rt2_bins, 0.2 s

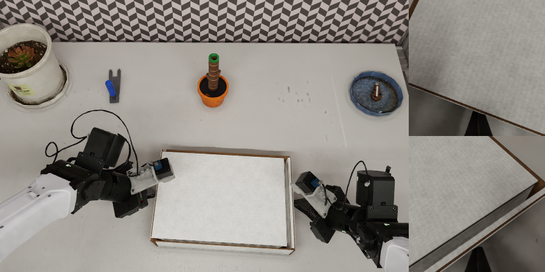R 245 -209 47, 44 59 -68, 80 -60 0, 0. L 266 119 53, 15 -52 -84, -96 -30 1, 0. Camera -1 -5 851, 46 1 -89, 1 -100 0

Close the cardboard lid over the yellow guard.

0 128 128 128 128 128 128 255 128 124 128 128 128 128 255
